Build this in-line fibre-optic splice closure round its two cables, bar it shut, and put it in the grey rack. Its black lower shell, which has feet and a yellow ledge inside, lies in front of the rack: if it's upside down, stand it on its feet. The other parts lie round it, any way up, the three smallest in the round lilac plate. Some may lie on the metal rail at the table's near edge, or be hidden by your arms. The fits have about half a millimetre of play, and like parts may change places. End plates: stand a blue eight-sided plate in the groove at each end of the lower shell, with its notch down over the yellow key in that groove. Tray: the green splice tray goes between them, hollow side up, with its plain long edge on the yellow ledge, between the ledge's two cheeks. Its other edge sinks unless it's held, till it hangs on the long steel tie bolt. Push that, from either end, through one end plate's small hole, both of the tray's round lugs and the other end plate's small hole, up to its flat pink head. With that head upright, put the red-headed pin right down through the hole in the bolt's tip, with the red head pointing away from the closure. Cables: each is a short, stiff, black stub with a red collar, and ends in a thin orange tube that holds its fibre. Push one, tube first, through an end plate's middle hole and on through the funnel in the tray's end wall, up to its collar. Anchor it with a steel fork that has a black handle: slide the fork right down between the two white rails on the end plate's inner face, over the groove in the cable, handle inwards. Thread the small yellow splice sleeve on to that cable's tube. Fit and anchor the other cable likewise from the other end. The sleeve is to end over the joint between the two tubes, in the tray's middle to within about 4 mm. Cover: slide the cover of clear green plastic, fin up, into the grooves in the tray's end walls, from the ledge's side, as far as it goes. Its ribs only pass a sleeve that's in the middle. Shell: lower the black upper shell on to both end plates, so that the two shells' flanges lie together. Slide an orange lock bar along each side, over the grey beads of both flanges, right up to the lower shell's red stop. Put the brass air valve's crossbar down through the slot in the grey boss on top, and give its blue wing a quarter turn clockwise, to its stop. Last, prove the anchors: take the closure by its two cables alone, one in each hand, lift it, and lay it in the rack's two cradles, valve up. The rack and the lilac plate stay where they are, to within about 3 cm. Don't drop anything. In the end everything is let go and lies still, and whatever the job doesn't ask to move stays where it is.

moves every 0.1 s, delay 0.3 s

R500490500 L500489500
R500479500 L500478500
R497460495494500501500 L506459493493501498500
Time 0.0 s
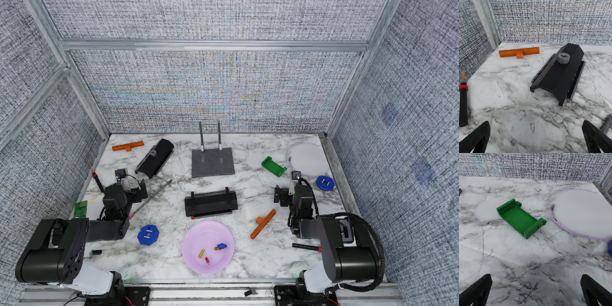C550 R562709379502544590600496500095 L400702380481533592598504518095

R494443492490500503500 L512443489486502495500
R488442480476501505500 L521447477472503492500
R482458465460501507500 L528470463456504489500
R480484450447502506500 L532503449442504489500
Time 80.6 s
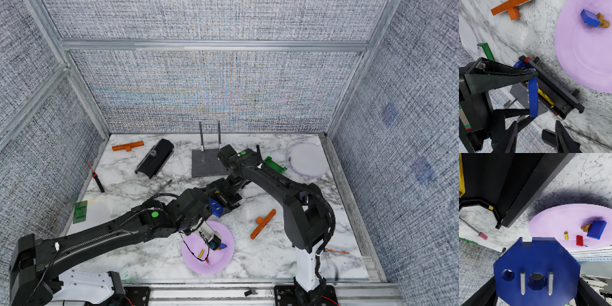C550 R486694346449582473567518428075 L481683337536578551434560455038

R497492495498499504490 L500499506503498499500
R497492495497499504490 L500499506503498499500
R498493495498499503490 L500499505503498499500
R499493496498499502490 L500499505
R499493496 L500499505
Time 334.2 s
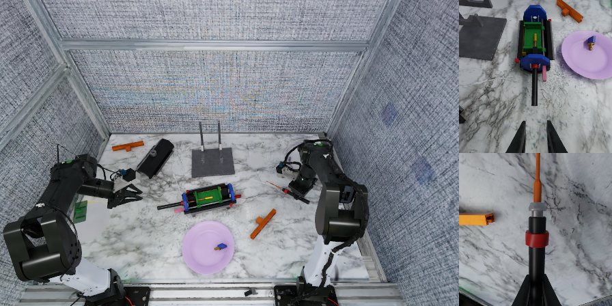C550 R566707365494600494569508572013 L423684353573566519526499403020

R475501527510449516490
R473503526509451516490
R467507526507461513490
R461511524504469511490
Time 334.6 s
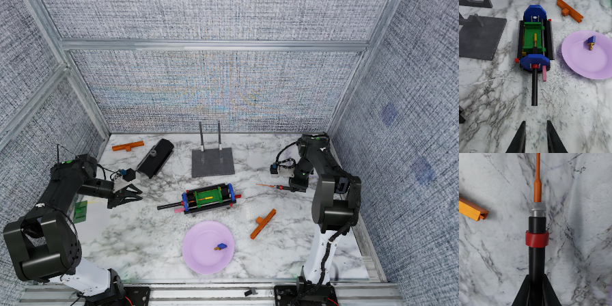C550 R563709376486599496519507598013 L423684353573566519526499403020

R457509512502479509490
R458505502501487509490
R465499495500493508490
R472498495500497508490
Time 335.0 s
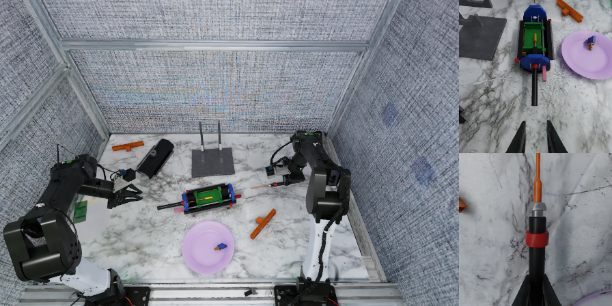C550 R558713385481598496484501599013 L423684353573566519526499403020

R479496496500499507490
R483495497501499507490
R486494498501500507490
R486493497501500507490
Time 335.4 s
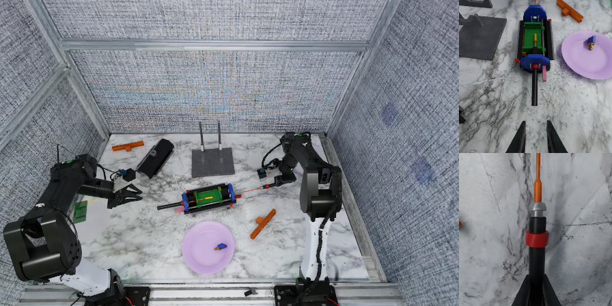C550 R550716385480598494476502597013 L423684353573566519526499403020

R486491498501499507490
R486491498501499507490
R486490498501499507490
R486490498501499507490
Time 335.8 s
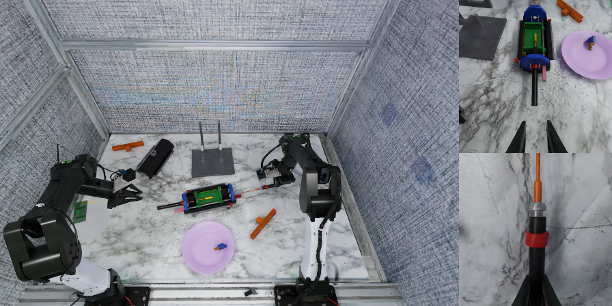C550 R550717385480598494476502597013 L423684353573566519526499403020

R486490498501499507490
R486490498501499507490
R486490498501499507490
R488490498501499506490
R491491498501499505490
R495492498
R498492498
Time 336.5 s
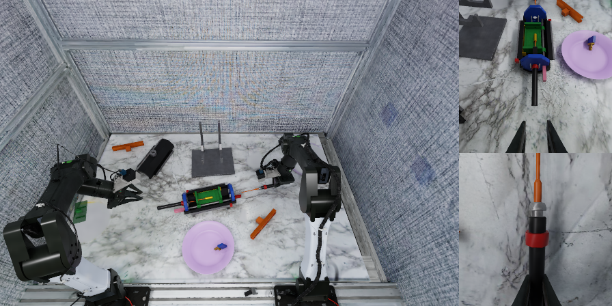C550 R548717385477597493476501597013 L423684353573566519526499403020

R499492498
R499493499
R499493499
R499493499
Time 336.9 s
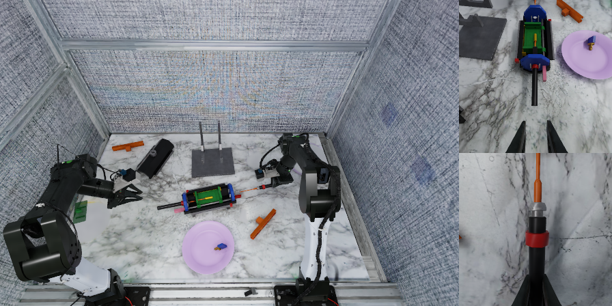C550 R547716384475597493476500597013 L423684353573566519526499403020

R499493499
R500493499
R500494499
R500495498
R500498498
R500498498
R501498498
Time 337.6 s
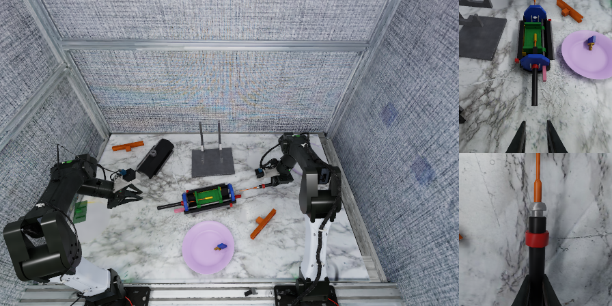C550 R546715385474596494476499597013 L423684353573566519526499403020

R501499498
R500498498
R500498498
R500499498
R501499498
R500499498
R501499498
R497499497
R492499496
R489499495499500501490
R486498496
R488498497
R490498498500501501490
R494499500
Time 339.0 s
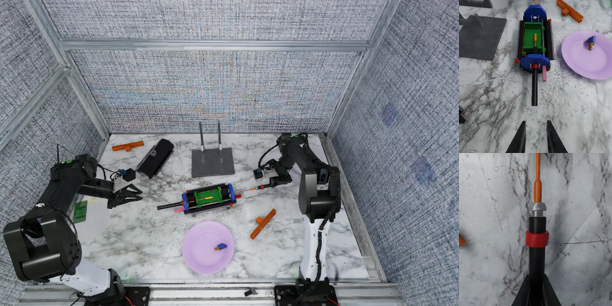C550 R544715383474596493475500597013 L423684353573566519526499403021

R497499501
R499499502
hold
hold
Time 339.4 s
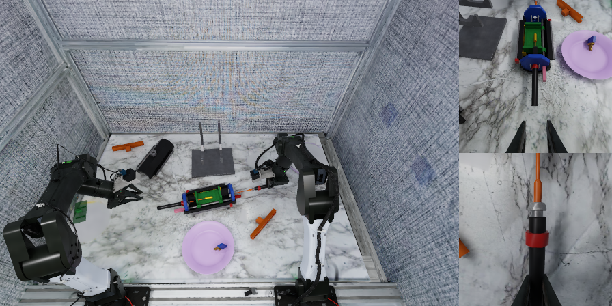C550 R541715382473596492474501597013 L423684353573566519526499403021

hold
hold
hold
hold
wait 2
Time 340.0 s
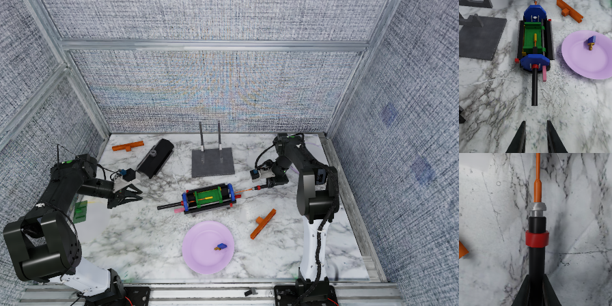C550 R541715383473596493475500597013 L423684353573566519526499403021

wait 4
R495500498
R490500496
R485500495
R482500496
R482500497
R483500497
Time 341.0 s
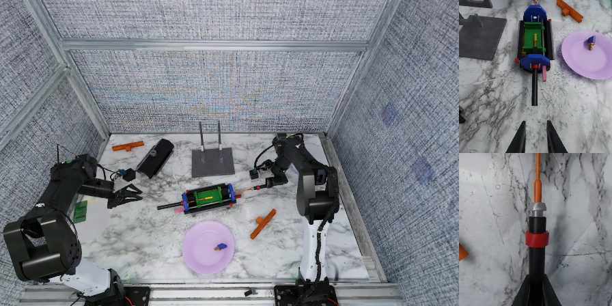C550 R540715382473596493475500597013 L423684353573566519526499403021

R484500497
R484500497
R487500498
R489501498
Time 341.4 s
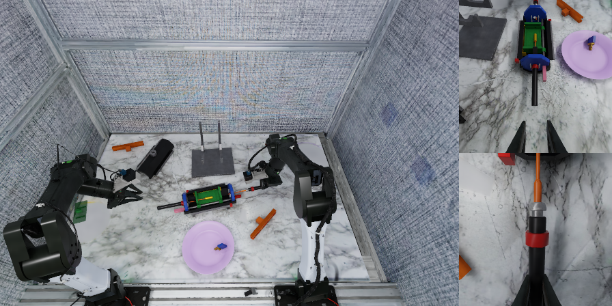C550 R534715381473596493474500597013 L423684353573566519526499403021

R494501499
R497501500
hold
hold
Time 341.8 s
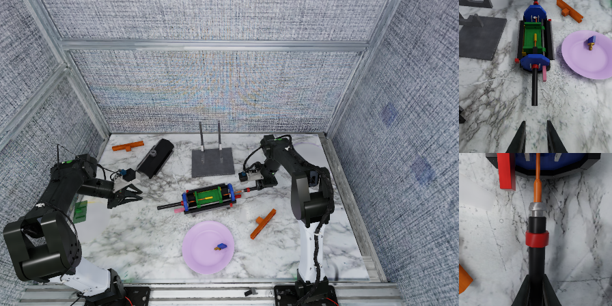C550 R530715380473596493475500597013 L423684353573566519526499403021

hold
hold
R499500500
R497499500
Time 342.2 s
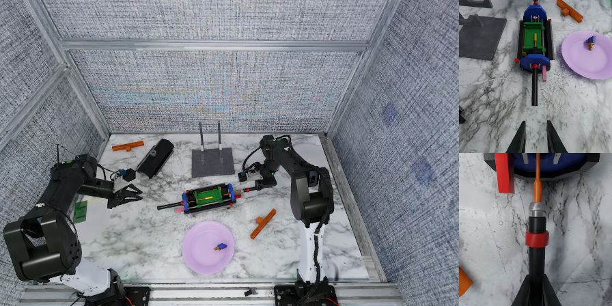C550 R529715380473596493475500597013 L423684353573566519526499403021

R498499500
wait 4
R496499500
R492499499
R489499498
R487499498
R487499499
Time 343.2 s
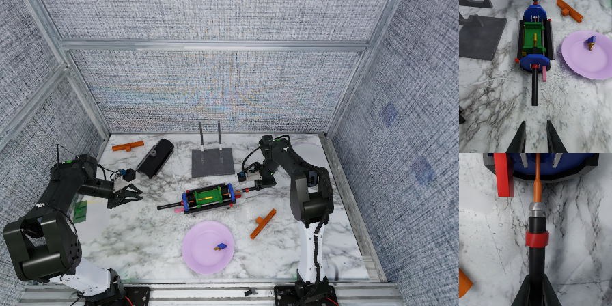C550 R528715379473596493475500597013 L423684353573566519526499403021

R487499497
R489499497
R491499498500500499490
R495499499
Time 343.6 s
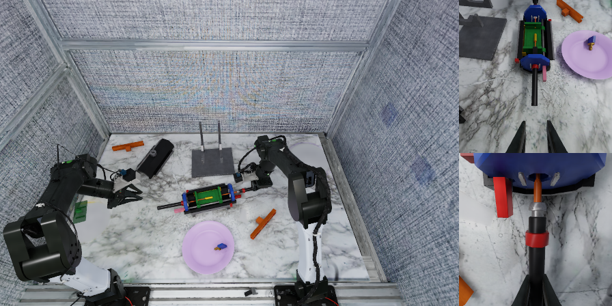C550 R525715379473596493475500597013 L423684353573566519526499403021

R498499500
hold
hold
hold
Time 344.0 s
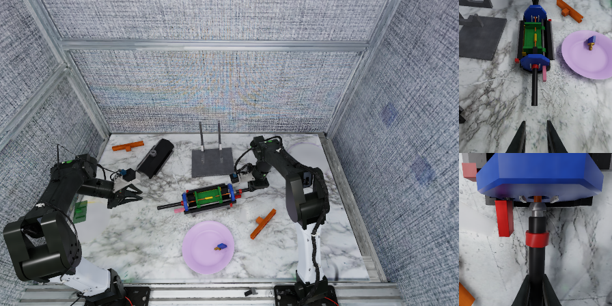C550 R522715378473596493476500597013 L423684353573566519526499403021

R500499500
R499499500500500501490
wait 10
R499500500
hold
hold
hold
hold
hold
R495500499500500502509
R491499498
R489499497
R487500497
R486500497
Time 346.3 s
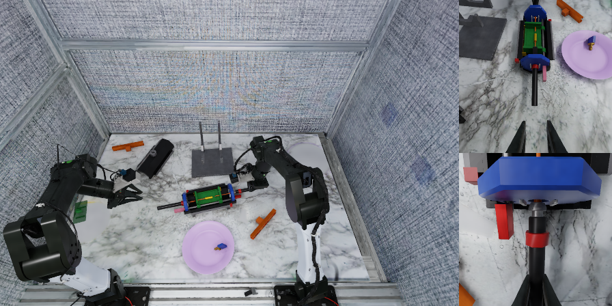C550 R521715378473596493476500597014 L423684353573566519526499403021

R486500497
R486500497
R486500497
R487500498
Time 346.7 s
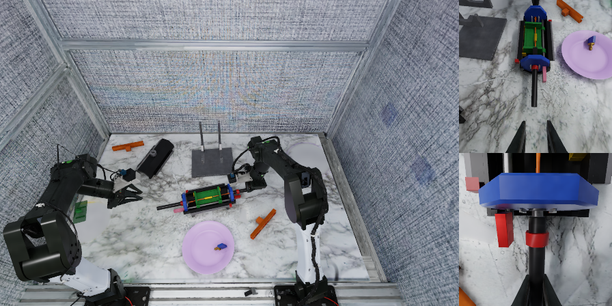C550 R519714377472596493476500597014 L423684353573566519526499403021

R487500498
R492500499
R497501500
hold
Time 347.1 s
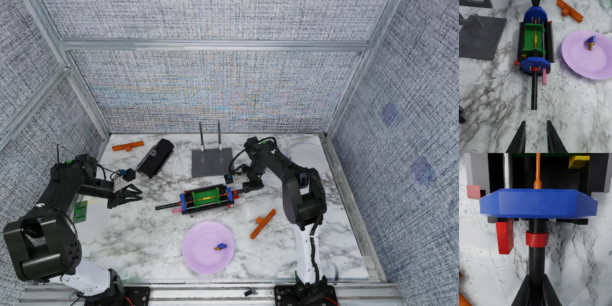C550 R516714376472596492475501597014 L423684353573566519526499403021

hold
hold
hold
hold
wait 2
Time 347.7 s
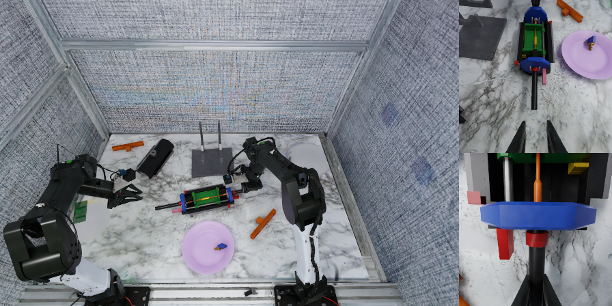C550 R515715376472596493475500597014 L423684353573566519526499403021

hold
R497500499500500499500
R495500498
R493500497
